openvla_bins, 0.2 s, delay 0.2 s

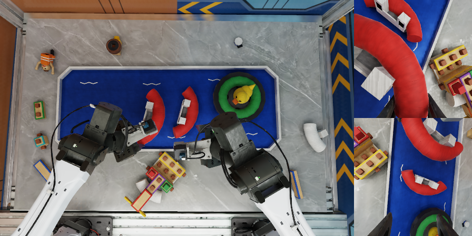R 65 54 661, -42 -17 89, -7 -97 -22, 58. L -118 67 727, 45 3 89, 38 89 -23, 41. Camera 860, 1 -10 -100

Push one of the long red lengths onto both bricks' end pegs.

119 140 135 162 120 91 159 130 130 126 129 137 133 0
